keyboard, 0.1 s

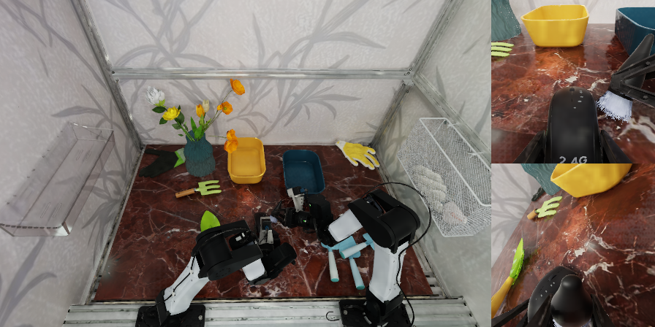R 132 857 500, -79 41 46, 61 64 47, 35. L 74 877 444, -6 31 95, 100 0 6, 51. Camera 900, 1 75 66, 100 -1 0

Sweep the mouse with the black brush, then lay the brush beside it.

R> a11 r11 w9 i3 q4 l5 x35 L> x41
